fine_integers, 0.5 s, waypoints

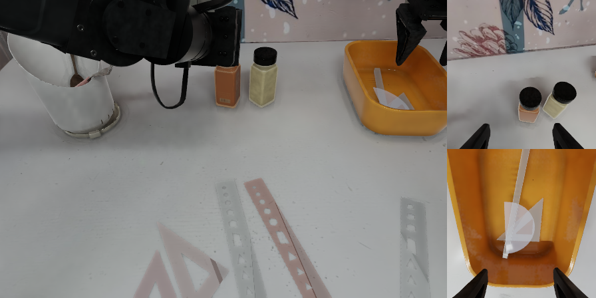R 443 -297 119, 9 1 -100, -5 -100 -2, 68. L 427 46 168, 88 -15 -44, -17 -99 0, 61. Camera 8 18 360, 70 2 -71, 0 -100 -3
44348,-29730,11944,-31219,841,-1374,6783,42672,4620,16777,25850,-2232,16090,6100

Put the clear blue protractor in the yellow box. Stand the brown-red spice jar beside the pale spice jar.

41496,-29823,14410,-31193,965,-2147,6814,42769,4551,17163,25649,-2160,16237,6122
